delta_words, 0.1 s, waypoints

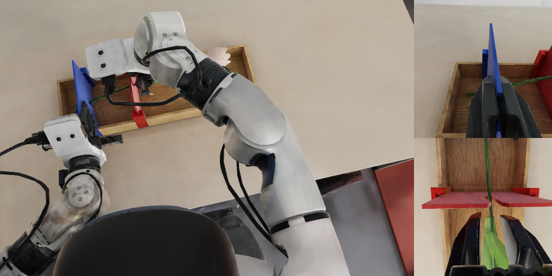R -116 590 285, -29 95 6, -24 -13 96, 19. L -217 595 234, -21 23 95, 98 -1 22, 3. Camera 682, 0 96 29, 100 0 0

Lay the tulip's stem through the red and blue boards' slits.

R up 2 tipaway 0 open 5 L left 1 away 1 tipaway 0 close 3
